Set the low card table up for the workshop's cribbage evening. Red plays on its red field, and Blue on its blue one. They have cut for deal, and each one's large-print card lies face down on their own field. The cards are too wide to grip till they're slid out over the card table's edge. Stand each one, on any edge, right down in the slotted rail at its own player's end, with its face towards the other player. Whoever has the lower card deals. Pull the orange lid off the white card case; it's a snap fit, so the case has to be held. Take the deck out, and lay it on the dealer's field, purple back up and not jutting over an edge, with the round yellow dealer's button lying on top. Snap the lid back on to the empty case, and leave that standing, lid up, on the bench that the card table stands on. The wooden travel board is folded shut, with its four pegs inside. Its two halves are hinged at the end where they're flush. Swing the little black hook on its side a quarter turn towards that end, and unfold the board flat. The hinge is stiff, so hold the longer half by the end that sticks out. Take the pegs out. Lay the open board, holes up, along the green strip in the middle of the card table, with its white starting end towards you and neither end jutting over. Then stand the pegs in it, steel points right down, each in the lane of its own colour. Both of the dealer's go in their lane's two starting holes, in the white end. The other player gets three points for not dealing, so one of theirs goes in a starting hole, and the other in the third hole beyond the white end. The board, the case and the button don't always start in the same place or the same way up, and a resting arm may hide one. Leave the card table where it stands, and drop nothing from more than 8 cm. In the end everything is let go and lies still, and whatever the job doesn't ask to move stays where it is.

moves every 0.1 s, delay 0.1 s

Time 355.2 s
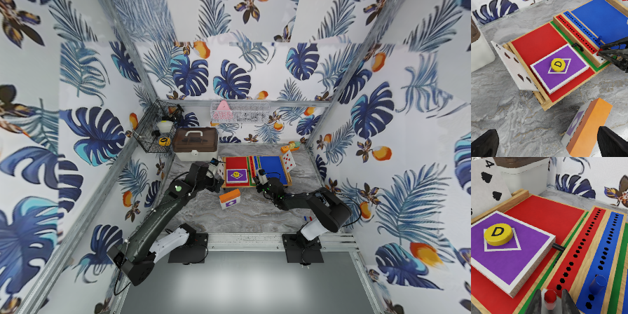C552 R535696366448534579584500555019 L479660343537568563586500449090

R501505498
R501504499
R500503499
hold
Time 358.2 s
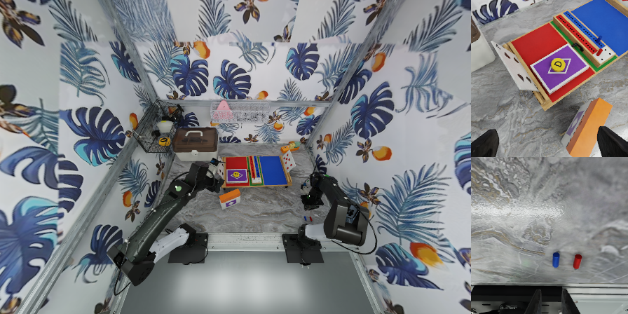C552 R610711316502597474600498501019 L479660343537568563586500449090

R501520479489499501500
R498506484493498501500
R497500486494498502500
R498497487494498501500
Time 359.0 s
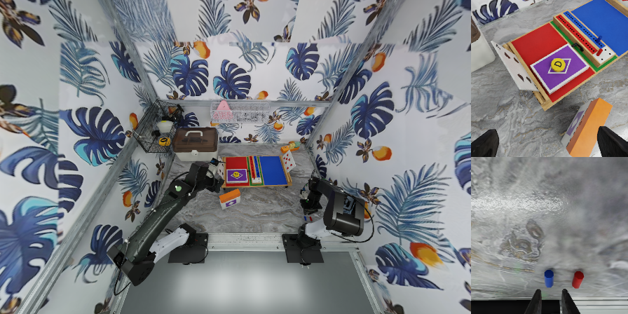C552 R611717314502595470600498501019 L479660343537568563586500449090

R497495488494499501500
R498496491496499501500
R499497495
R499499498
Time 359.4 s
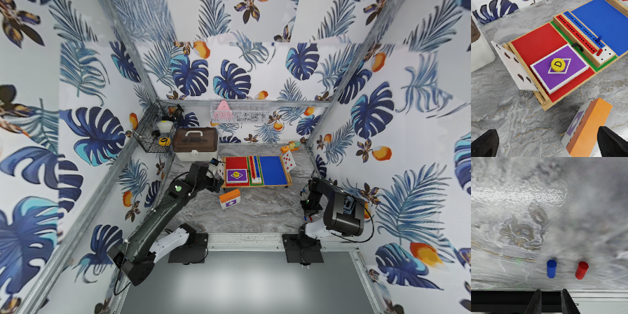C552 R610716311501594465600499502019 L479660343537568563586500449090

hold
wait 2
R502504505502500499500
R503508508504501499500
R503516508504501499500
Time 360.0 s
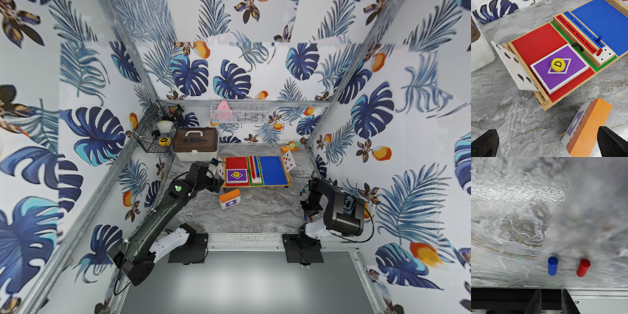C552 R610716311501594465600500502019 L479660343537568563586500449090

R503522507503501499500
R502522503
R501519502501502500500
R501512501
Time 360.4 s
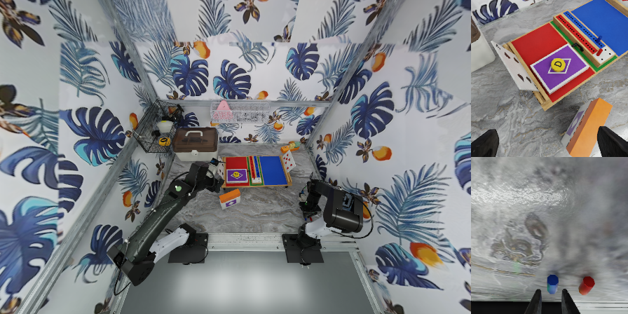C552 R610721310501594465600500502019 L479660343537568563586500449090

R501508501500501500500
R501505501
R501504502
R501503502
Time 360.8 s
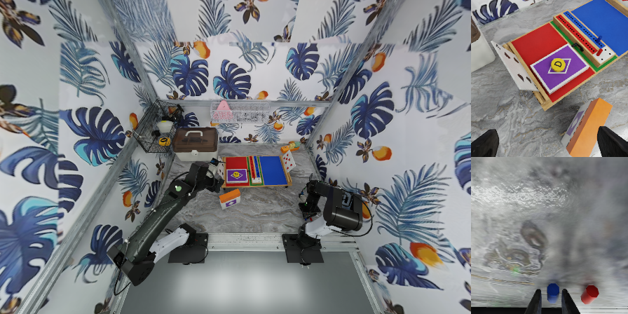C552 R610722310501594465600500502019 L479660343537568563586500449090

R501503502
R501503502
R501503502
R500502501
hold
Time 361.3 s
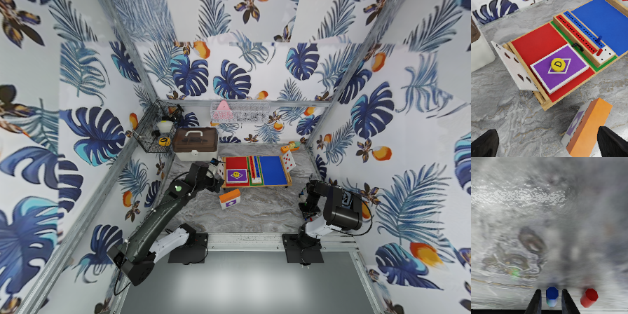C552 R611723311501594465600500502019 L479660343537568563586500449090

hold
hold
R500500500500501500481
R500500500500501500481
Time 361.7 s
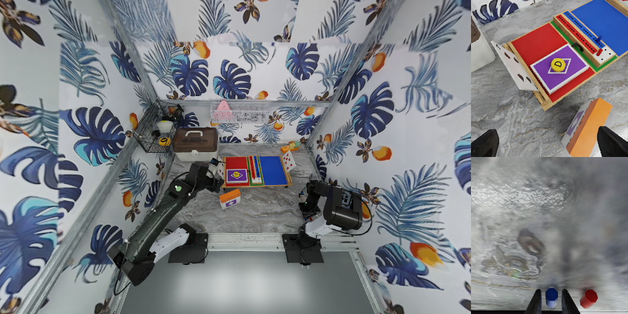C552 R611723311502594465600499502009 L479660343537568563586500449090

R499500500500501500492
R499500499500500500492
R499500500500500500492
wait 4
R495493497499501503492
R489485495499502505492
R476473509510501508492
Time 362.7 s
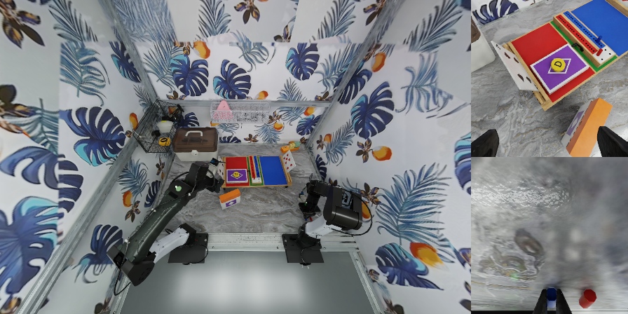C552 R610723310500593464600500501009 L479660343537568563586500449090

R466462525521500510492
R452456550538497512492
R442454566549495514492
R434450574556493515492
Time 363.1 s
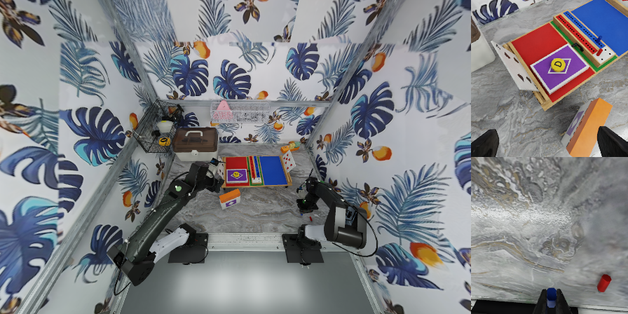C552 R598711320494600495600506507009 L479660343537568563586500449090

R432447577559493516492
R432445572558493516492
R433441570557493517492
R438440563554493516492
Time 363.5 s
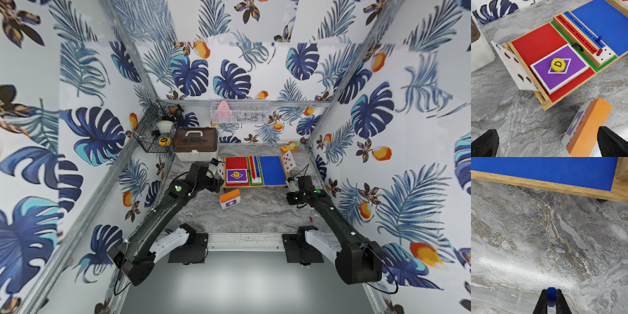C552 R577700337479587544596510526009 L479660343537568563586500449090

R445438559551494516492
R452437552548496515492
R455435548546496516492
R458435542544496515492
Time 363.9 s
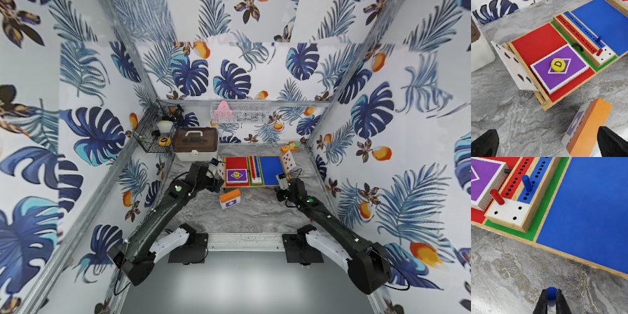C552 R563693346465566567592509539009 L479660343537568563586500449090

R461436538542496515492
R465438534540497515492
R467438530539497515492
R472449526534497513492
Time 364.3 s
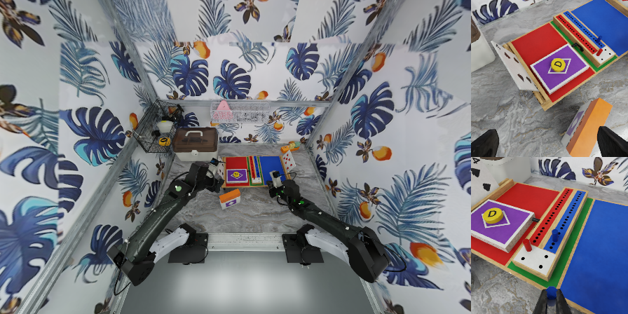C552 R551688354455543579588505547009 L479660343537568563586500449090

R476458522530497512492
R483477518523499509492
R488492514517499507492
R493498509511500504492
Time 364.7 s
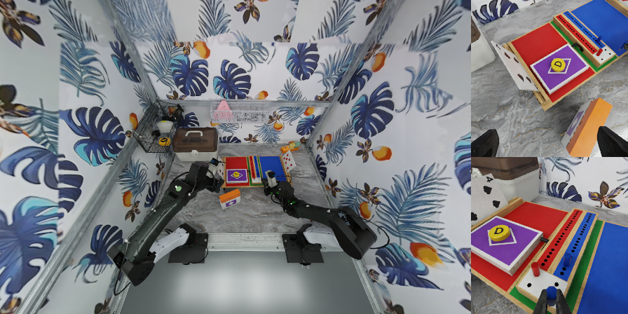C552 R545692359451531582586502551009 L479660343537568563586500449090

R495498507507500502492
R496486507509500503492
R497486506508500502492
R497486505507500502492
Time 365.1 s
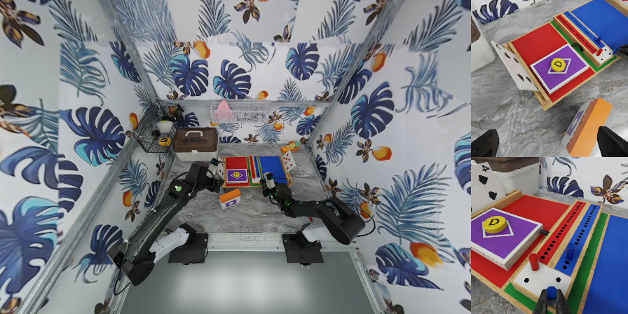C552 R544695360451530582586502551009 L479660343537568563586500449090

R498486504507500502492
R498486504506500502492
R498486504506500502492
R498486504506500502492
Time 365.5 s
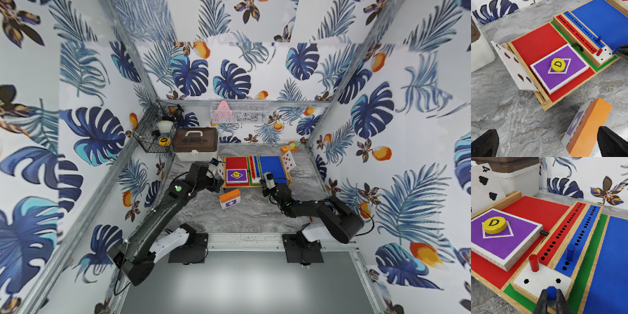C552 R544695360451530582586502551009 L479660343537568563586500449090

R498486503506500502492
R498489503505500502492
R499492502503500501492
R499496501
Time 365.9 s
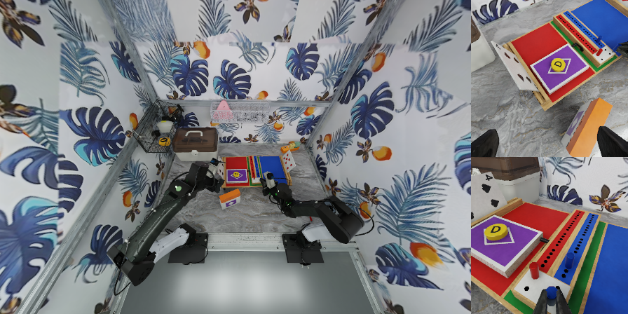C552 R544693360450526583586501551009 L479660343537568563586500449090

R499498501
R499498501
R499498501
R499498501
R499498501
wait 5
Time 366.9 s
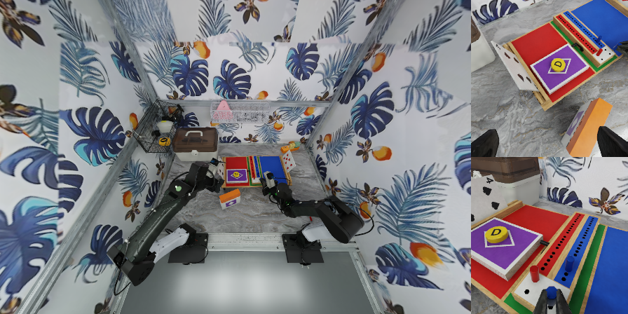C552 R543692361450525583586500551009 L479660343537568563586500449090

hold
hold
hold
hold
hold
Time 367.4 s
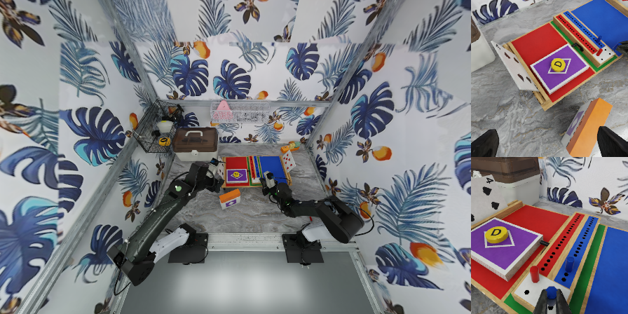C552 R543692361450525583586500551009 L479660343537568563586500449090

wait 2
R500498500
R500497500501501501492
R499499501502501502492
hold
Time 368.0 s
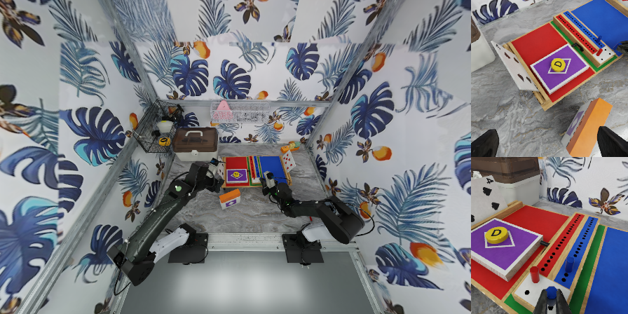C552 R543691361450524583586500551009 L479660343537568563586500449090

R499504501
R500508500
R501510499500500500492
R502511498
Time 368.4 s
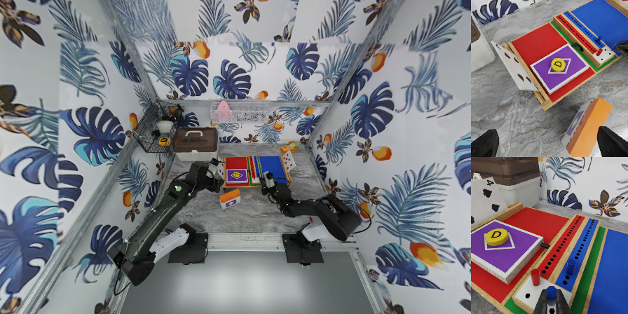C552 R543692361451523584586500551009 L479660343537568563586500449090

R503511496499500500492
R504512494
R505513492497500499492
R506514492496500499492
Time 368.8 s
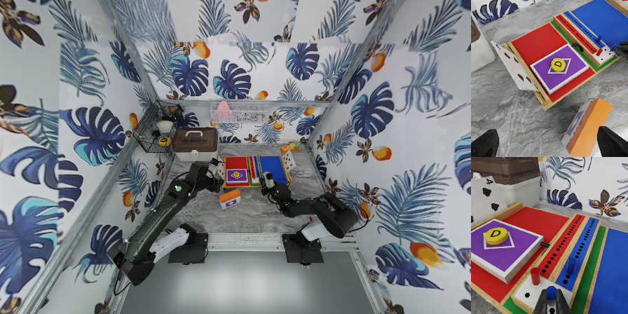C552 R543693361450523584586500551009 L479660343537568563586500449090

R505517493494500497492
R505520493492500496492
R504520494491500495492
R503519496490500494492
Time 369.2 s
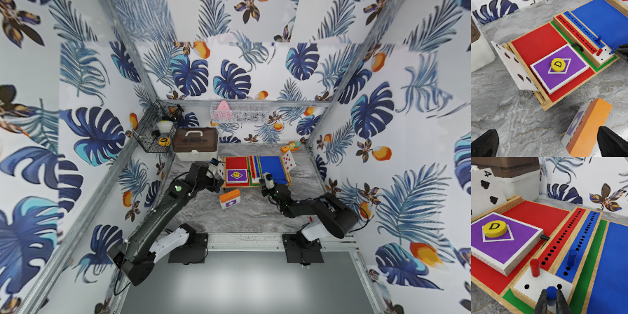C552 R543695360451526583586500551009 L479660343537568563586500449090

R501515499490500495492
R500513501491500495492
R500509501493500497492
R500504501496500498492
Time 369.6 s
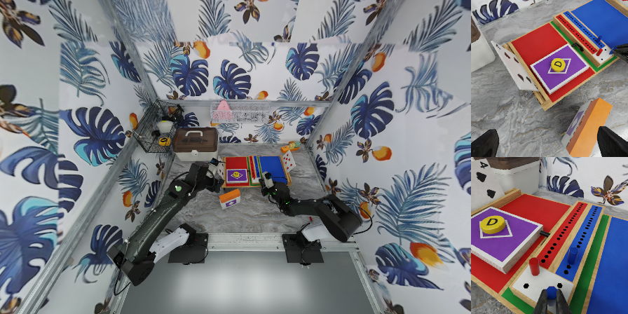C552 R543696361452532582586500551009 L479660343537568563586500449090

R500503500
R501503500
R501503500
R501503500
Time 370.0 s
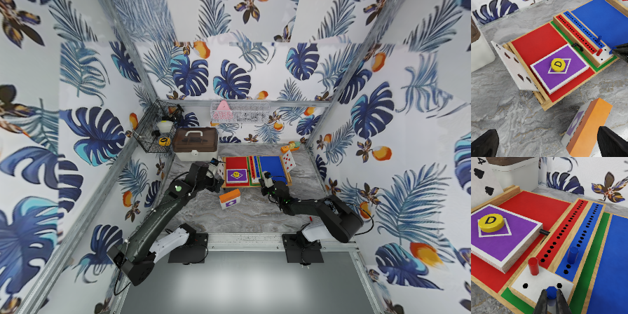C552 R543696361452534581586500551009 L479660343537568563586500449090

R501503500
R501503500
R500503499
hold
hold
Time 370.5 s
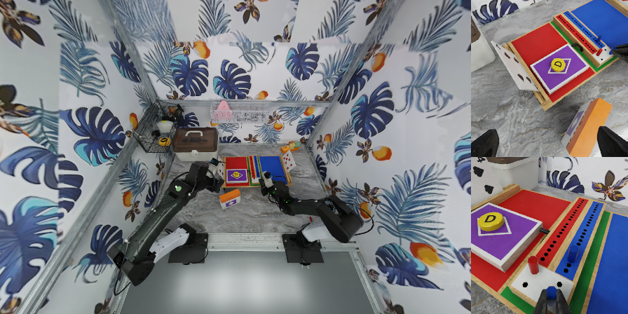C552 R543696361453535581586500551009 L479660343537568563586500449090

hold
R501501500500500501514
R500501500500500501511
R500501500500500501508
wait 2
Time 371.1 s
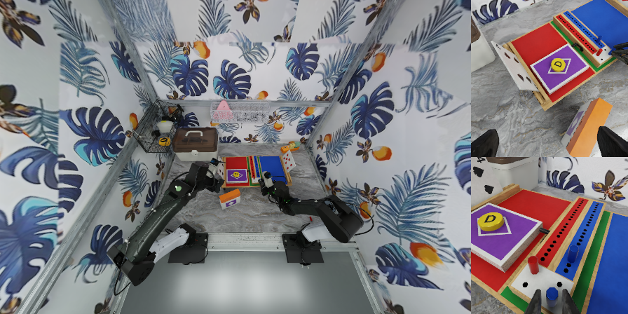C552 R543696361453535581586500551019 L479660343537568563586500449090

hold
hold
hold
hold
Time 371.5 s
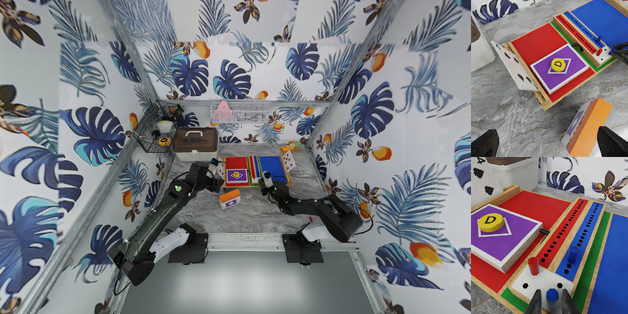C552 R542696361452534581586500551019 L479660343537568563586500449090

R501502499
R501502499
R501503499
R501503499
R501503499
